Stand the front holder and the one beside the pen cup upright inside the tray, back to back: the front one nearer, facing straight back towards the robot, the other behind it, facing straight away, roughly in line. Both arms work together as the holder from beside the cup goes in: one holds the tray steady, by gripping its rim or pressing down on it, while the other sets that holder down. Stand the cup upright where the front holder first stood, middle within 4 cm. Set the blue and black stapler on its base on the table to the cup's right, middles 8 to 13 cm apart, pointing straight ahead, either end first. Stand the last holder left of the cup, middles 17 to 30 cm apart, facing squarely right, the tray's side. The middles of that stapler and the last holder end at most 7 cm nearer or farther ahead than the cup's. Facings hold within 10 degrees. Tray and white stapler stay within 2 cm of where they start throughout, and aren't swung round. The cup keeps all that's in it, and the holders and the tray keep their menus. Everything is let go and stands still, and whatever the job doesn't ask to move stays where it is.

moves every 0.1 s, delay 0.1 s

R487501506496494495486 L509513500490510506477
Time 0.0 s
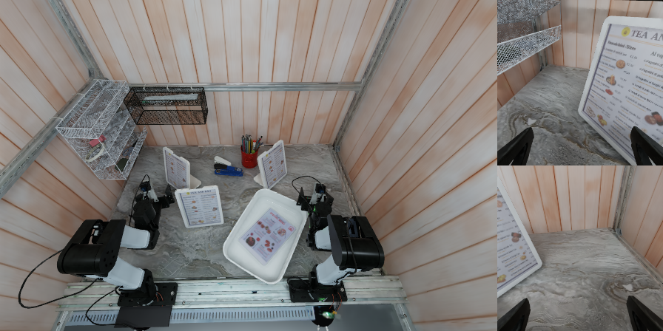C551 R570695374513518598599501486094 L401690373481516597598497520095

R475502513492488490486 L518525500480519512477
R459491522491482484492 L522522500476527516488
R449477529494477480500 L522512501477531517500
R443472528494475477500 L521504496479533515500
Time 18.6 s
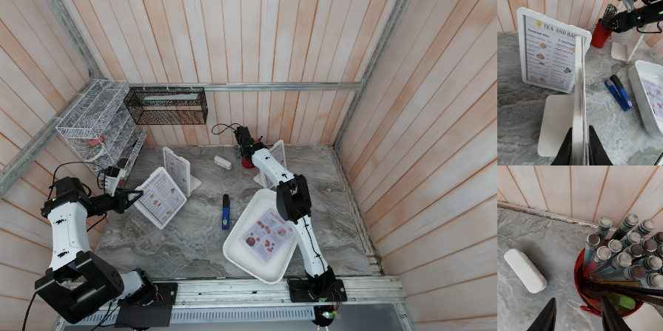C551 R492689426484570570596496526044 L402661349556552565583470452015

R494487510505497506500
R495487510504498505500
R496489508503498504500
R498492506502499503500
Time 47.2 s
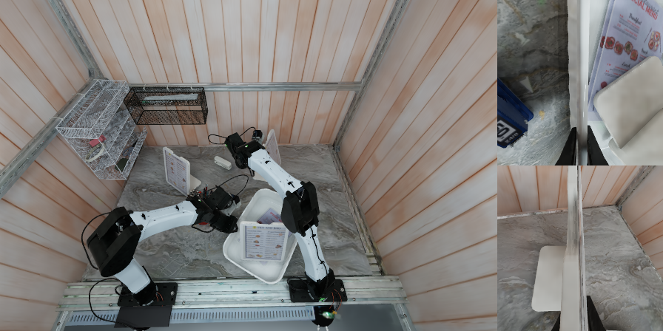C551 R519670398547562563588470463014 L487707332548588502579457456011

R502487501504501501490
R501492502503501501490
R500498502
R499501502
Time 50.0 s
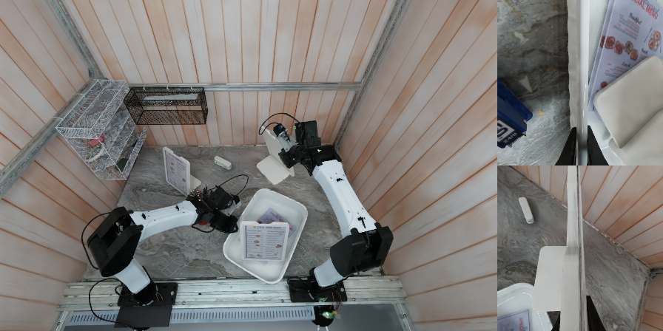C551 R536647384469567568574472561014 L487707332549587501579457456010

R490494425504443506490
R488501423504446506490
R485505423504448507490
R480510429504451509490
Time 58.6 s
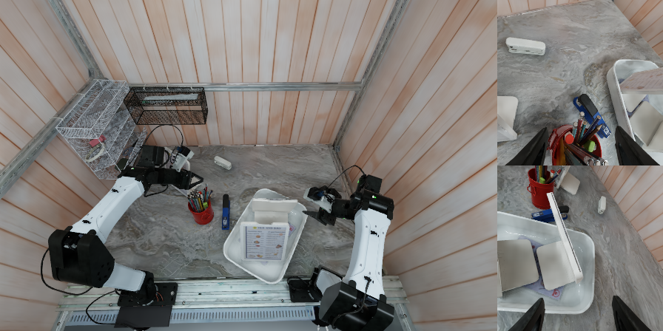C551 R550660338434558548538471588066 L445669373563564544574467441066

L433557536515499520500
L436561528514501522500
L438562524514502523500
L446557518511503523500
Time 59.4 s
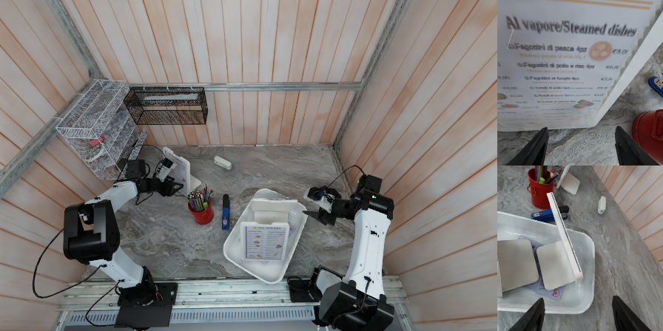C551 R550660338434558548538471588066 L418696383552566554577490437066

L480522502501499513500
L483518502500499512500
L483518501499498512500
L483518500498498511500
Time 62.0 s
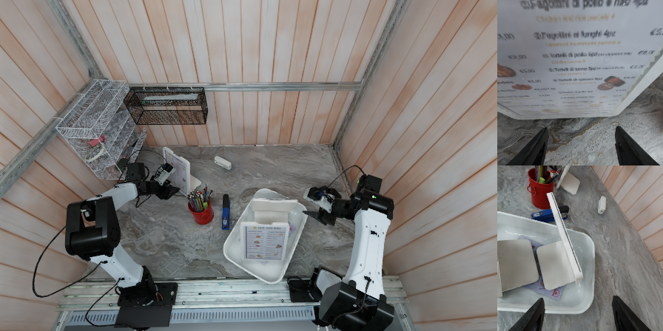C551 R550660338434558548538471588066 L413702383543572555579499439066

L509496525501458499500
L513493527502454500500
L511490531504452501500
L507490533504451501500
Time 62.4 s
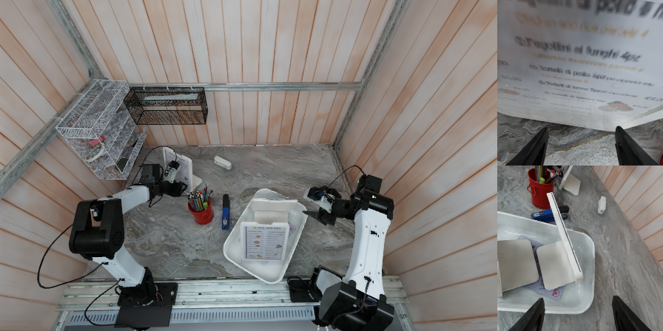C551 R550660338434558548538471588066 L422705388522574563595497470066

L503492535504450502500
L500494538503450502500
L495498535502451503500
L491502531500451504500
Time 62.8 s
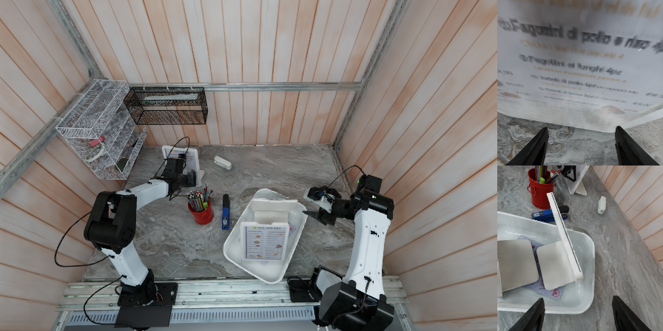C551 R550660338434558548538471588066 L428703398499574567600497504066

L488503528499453505500
L487503527498455506500
L484503521497459506500
L482503516497462507500
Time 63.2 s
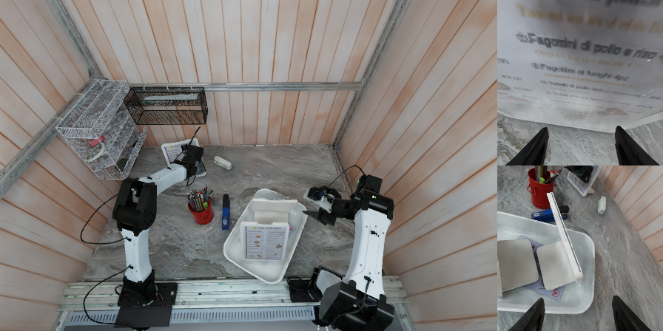C551 R550660338434558548538471588066 L431702414471574561588497547066

L481504511497468507500
L482504510497473507500
L487503510499481506500
L492502512501487505500
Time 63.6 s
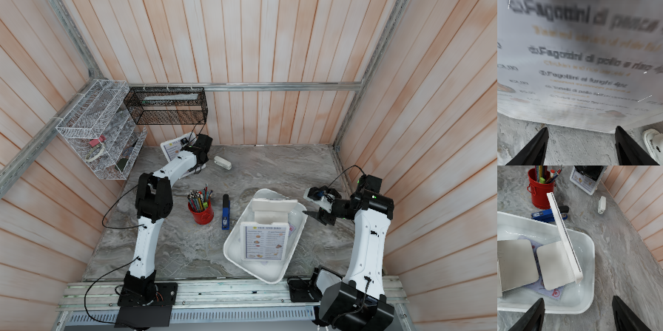C551 R550660338434558548538471588066 L429701423457574552574495567066

L497497500499497503500
L502490491497505502500
L499483482496510500500
L498468481498513498500
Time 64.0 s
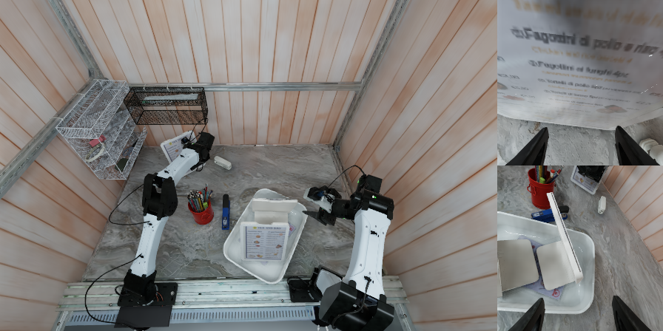C551 R550660338434558548538471588066 L430704422458576549574497568066

L494451485503515494500
L488445491507517492500
L472448490508519490500
L462452490510521488500
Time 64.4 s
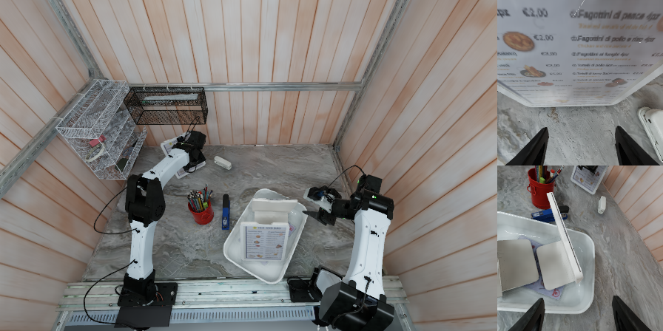C551 R550660338434558548538471588066 L427692414474581554583490554066

L459455494514525489500
L462454500519528490500
L469456506525532495500
L474458508529534498500
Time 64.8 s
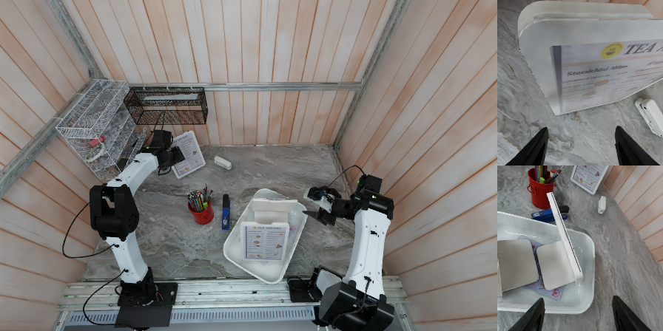C551 R550660338434558548538471588066 L410683409498576564589473535066

L478464507529533502500
L480465505530531505500
L487469503527526506500
L492472500525522507500
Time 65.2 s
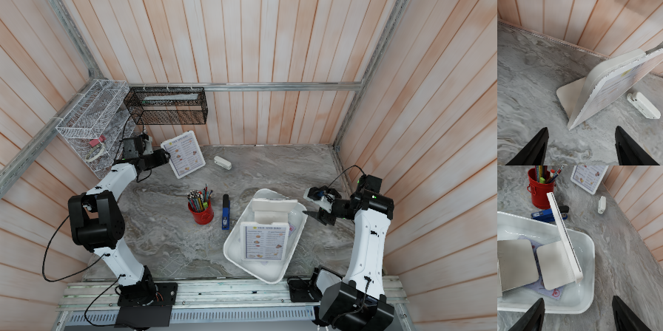C551 R550660338434558548538471588066 L399680408518562576594466506066

L496475500520516506500
L496479499516511506500
L497479501512507505500
L498481502510504504500
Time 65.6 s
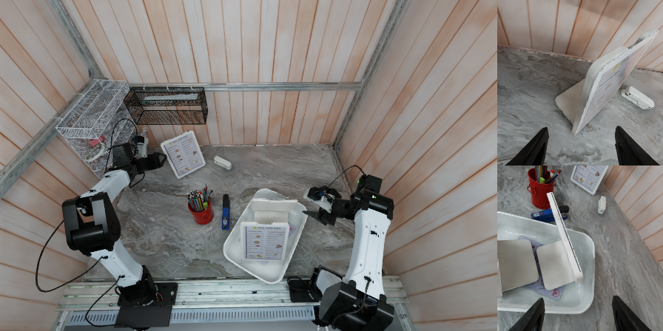C551 R550660338434558548538471588066 L398679407527554580594468490066

L499482502508502504500
L498483502507501504500
L497485501506500503500
L497485501506500503500
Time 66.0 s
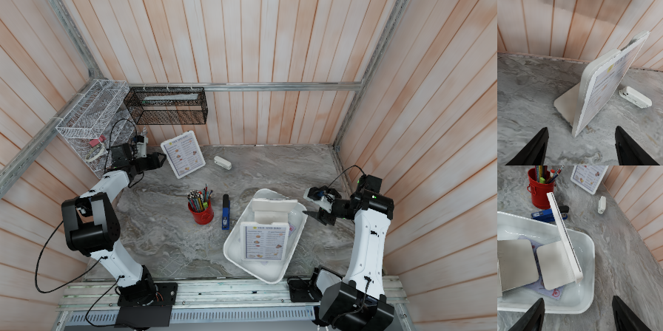C551 R550660338434558548538471588066 L398677407528552581594469487066

L497487501505500503500
L497492501503499502500
L498497501
hold
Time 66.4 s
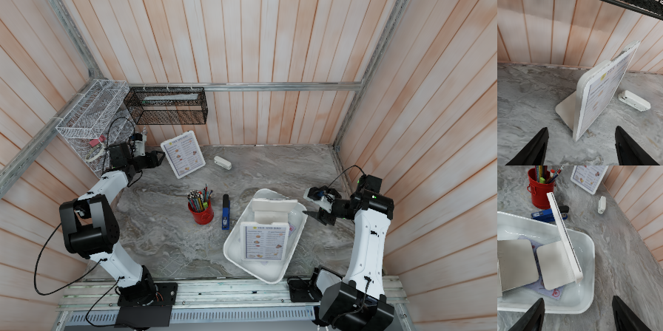C551 R550660338434558548538471588066 L398673407528548583595471485066

L499503500
L499502500
L499503500
L499502500
hold
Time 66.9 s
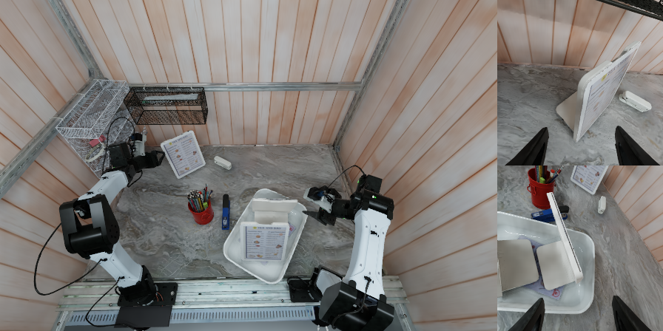C551 R550660338434558548538471588066 L398674407527548583595472486066

hold
hold
hold
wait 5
L508505507500507500519
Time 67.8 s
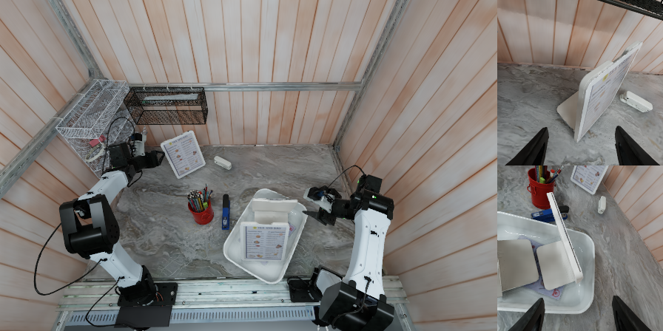C551 R550660338434558548538471588066 L397674407526549583595472486066

L516508515500513500518
L520512523500517500509
L522517528499519500500
L522520527499519500500
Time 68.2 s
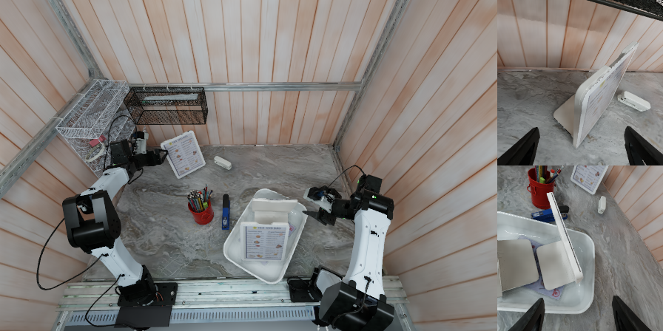C551 R550660338434558548538471588066 L399675412533548581594472479083

L523520526499519500500
L521517523499517500500
L517514520500514500500
L514511512500510500500
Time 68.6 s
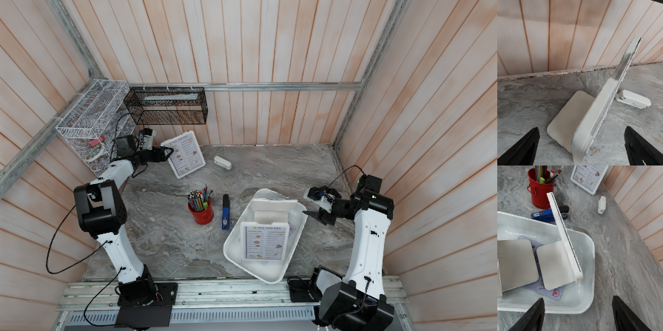C551 R550660338434558548538471588066 L403679421544548576590472465083

L511508506499507499500
L510507502499506499500
L509506503499505499500
L509507503499505499500
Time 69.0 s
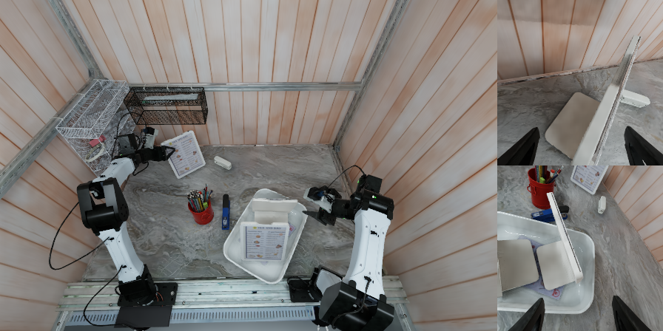C551 R550660338434558548538471588066 L403680422546548574589472463083

L508507503499504499500
L507507502499503499500
L505505501
L502501501
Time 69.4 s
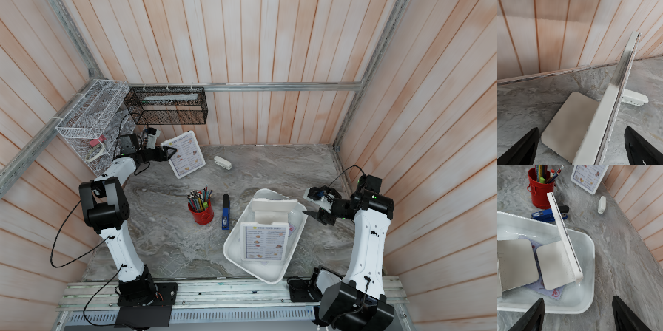C551 R550660338434558548538471588066 L405682422549549572587471460083

hold
hold
hold
hold
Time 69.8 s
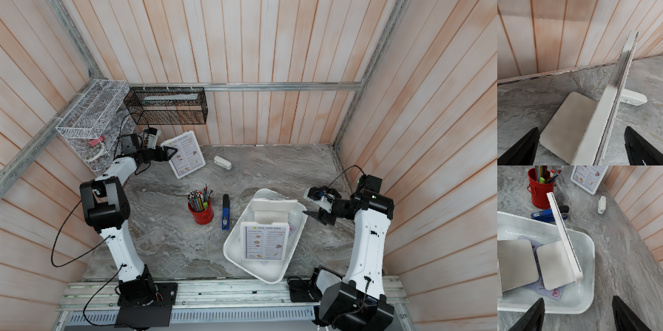C551 R550660338434558548538471588066 L406682422550548572587471460083

hold
L499500500500500501460
L499500500500500501460
L499500500500500500460
L499501500500500500460
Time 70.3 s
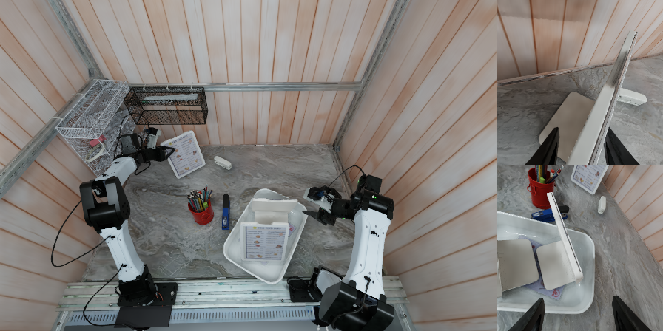C551 R550660338434558548538471588066 L406681422550548572586471459035

L498502500500499501465
L495503501500497502486
L498503500499498500486
L498503500499498500486
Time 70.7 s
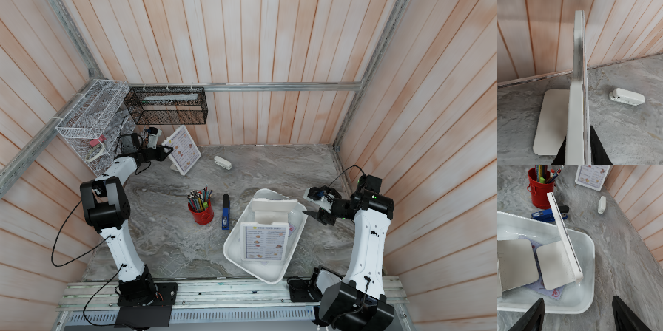C551 R550660338434558548538471588066 L407681422551548572586472458015

L498503499
L498503499
L499503499
L499503499
L500503499
L500503498
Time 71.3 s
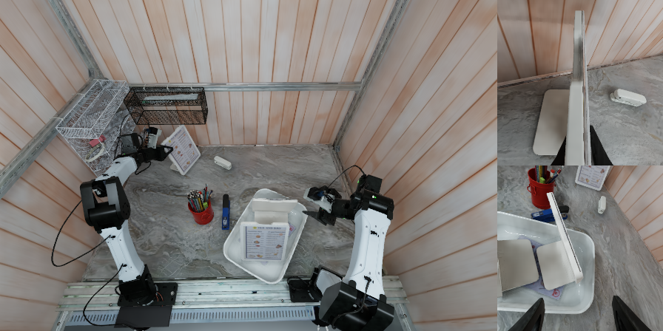C551 R550660338434558548538471588066 L406681423550548572587472459015

L500503498
L501502498
L500495491
L499488485
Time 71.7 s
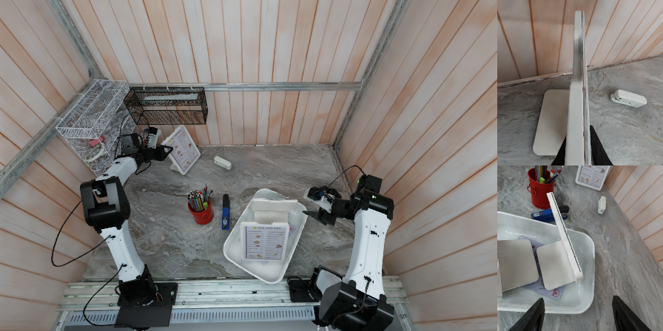C551 R550660338434558548538471588066 L406681423550547573587472459015

L499488486
L499489489
L499489493
L499489493
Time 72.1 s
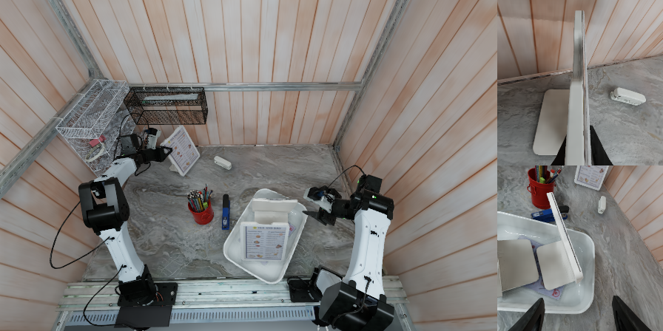C551 R550660338434558548538471588066 L406681421549548573587472460015

L499489493
L499489493
L499490494
L500490497
L501491499
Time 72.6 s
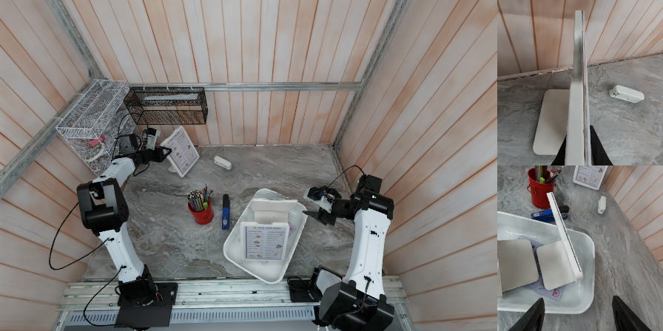C551 R550660338434558548538471588066 L405680419549550572587471461015

L501492501
L502492502
L502493502
L501493502
L501493502
L501493502
L501493502
L501493502
L501493502
L501494502
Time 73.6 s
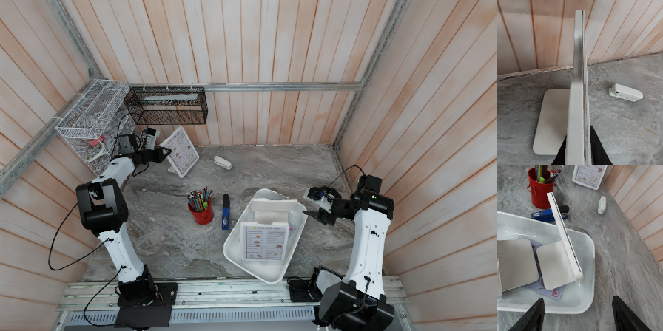C551 R550660338434558548538471588066 L406680419549550571587470461015

L501494502
L500494502
L500494502
L500495503
L500495503
L500495502
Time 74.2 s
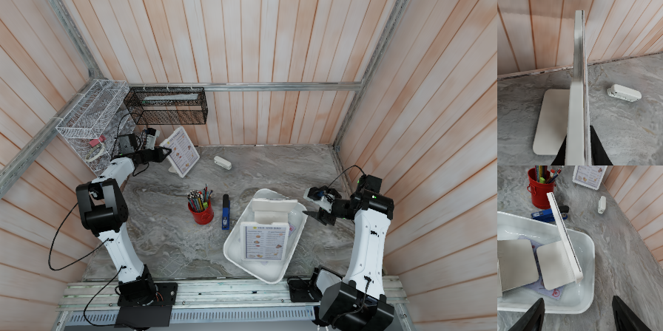C551 R550660338434558548538471588066 L406680419550550571587470460015

L500495502
L500497501
L500498501
hold
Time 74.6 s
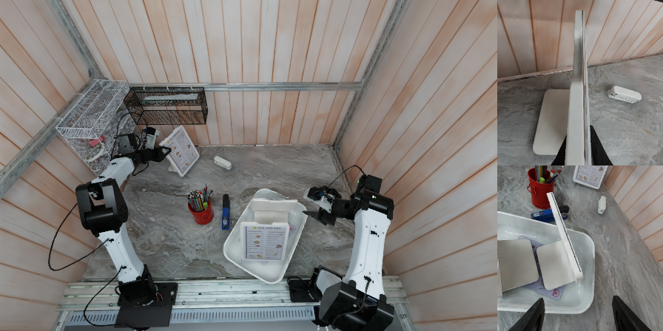C551 R550660338434558548538471588066 L406679419550549572587471460015

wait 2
L508497483500507502490
L516494466500514503490
L523490445499517503490
L526490431497519501490
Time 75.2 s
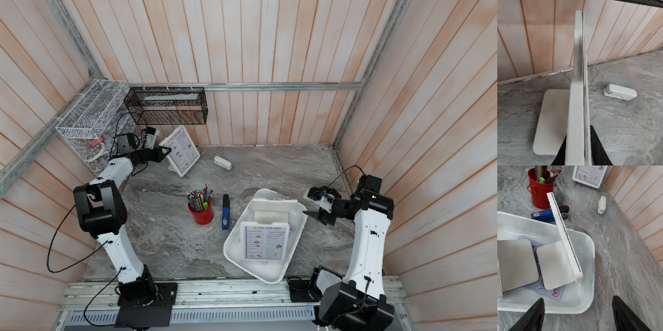C551 R550660338434558548538471588066 L409674413554548569584475452015

L524494424495516499490
L521498423493514497490
L513503422492507496490
L506506423492502496490
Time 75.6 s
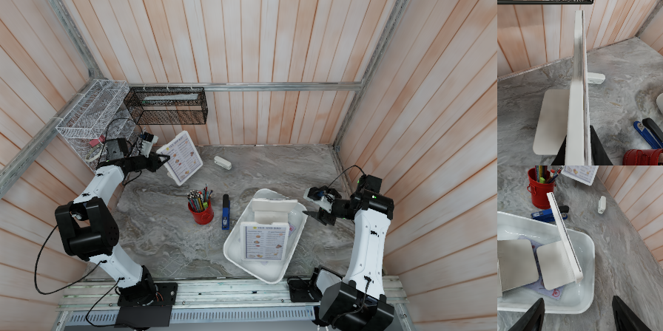C551 R550660338434558548538471588066 L414665391562547563578477441015

L494511425492494496490
L485513429492488496490
L475520436492480496490
L469525442491474495490
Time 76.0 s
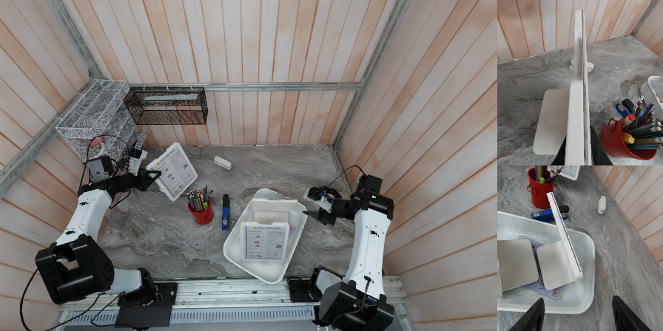C551 R550660338434558548538471588066 L410662368554545571584477451015

L466531449490469495490
L462533455491467495490
L466534464492469496490
L468533471493472496490
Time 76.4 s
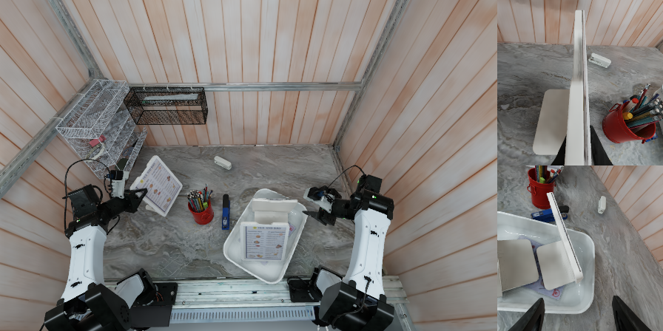C551 R550660338434558548538471588066 L400666351530545584595475479015

L477533481494478496490
L481532487495483497490
L488535493495489497490
L492536496494493497490
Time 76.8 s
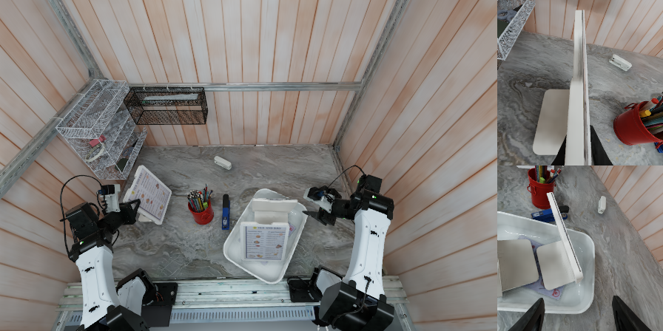C551 R550660338434558548538471588066 L396672345517545588596474495015

L494530499494495497490
L494522500495496497490
L494515501496497498490
L495514501496497499490
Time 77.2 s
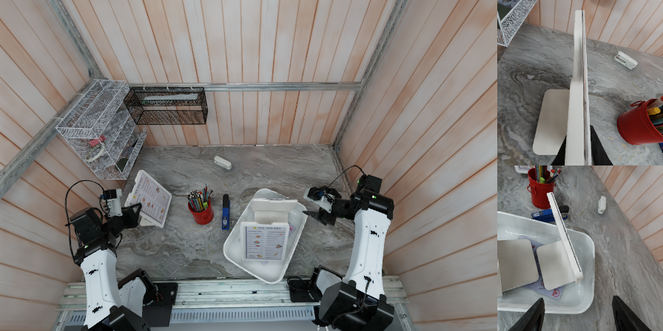C551 R550660338434558548538471588066 L395676344515546588596472498015

L496515500495497498490
L496516500495497498490
L497515500495498498490
L498512500496499498490
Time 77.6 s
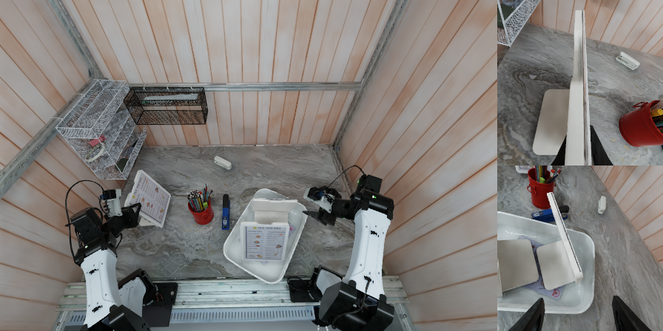C551 R550660338434558548538471588066 L394678345514547587596472500015

L499507500
L500502500
hold
hold
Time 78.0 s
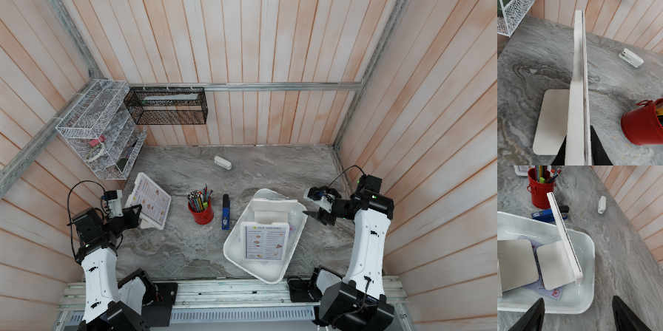C551 R550660338434558548538471588066 L394679345514549586596471501015

hold
L501502499499500500540
L501504498498500499540
L510504483496507497540
L520505466492514495513
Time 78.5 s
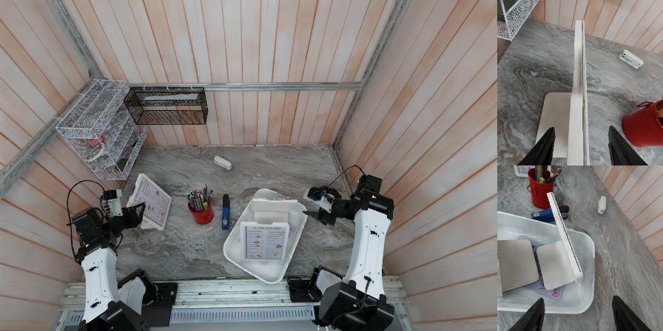C551 R550660338434558548538471588066 L394679345514548587596472500059

L515495456493512495507
L512482453496509496500
L508480457498504496500
L510482462499502495500
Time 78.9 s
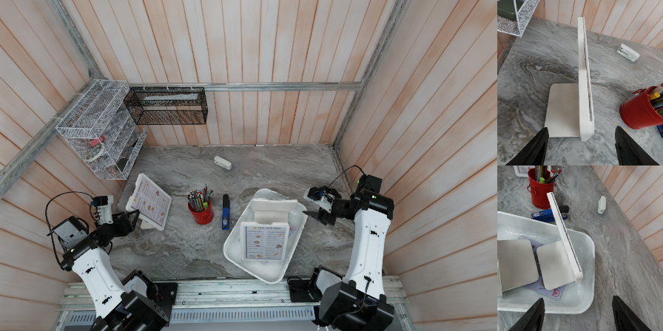C551 R550660338434558548538471588066 L389673333514549586597475499066

L512488471499500494500
L511491479500499494500
L514495487500501494500
L514498492499502493500
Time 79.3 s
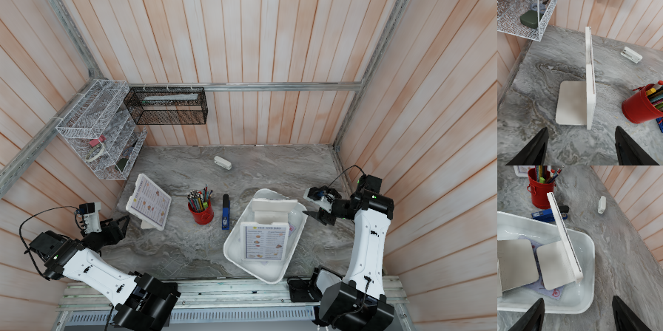C551 R550660338434558548538471588066 L387669327509549587597477503066

L515499495499503493500
L513499496499502493500
L512499496499501493500
L512499497499501493500
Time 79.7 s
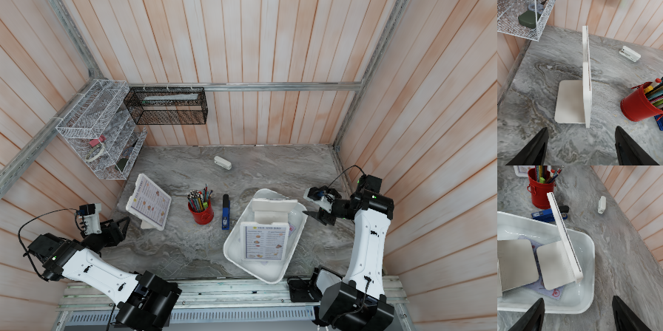C551 R550660338434558548538471588066 L389668326510548587597477501066

L511499497499501493500
L509501498499500494500
L506501498499500495500
L504501498499500497500
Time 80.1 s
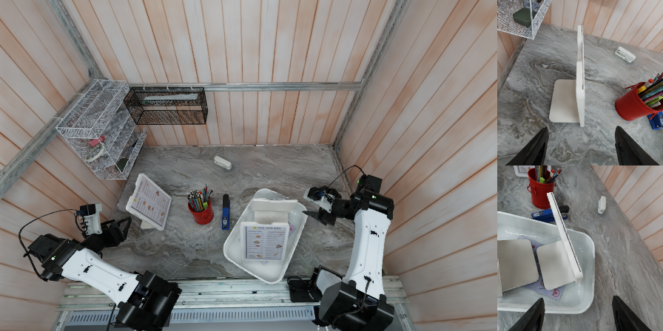C551 R550660338434558548538471588066 L391668326513548587596473500066

L502502499
hold
hold
hold
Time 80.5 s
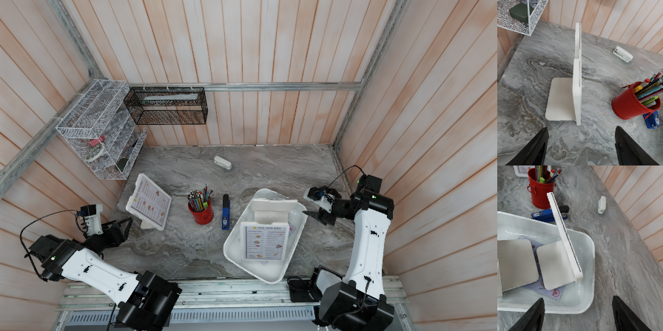C551 R550660338434558548538471588066 L392668325514549586596471501066

hold
hold
hold
hold
